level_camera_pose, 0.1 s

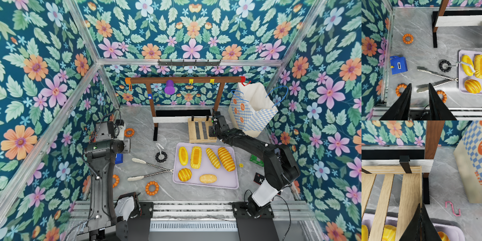R 220 771 553, -2 70 71, 100 0 3, 4. L -267 644 367, 0 83 56, 100 0 0, 31. Camera 901, 1 78 63, 100 -1 0
R555693388498570571600500503004 L433661342500583556600500500031

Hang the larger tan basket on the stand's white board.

R554694393497571570600500504000
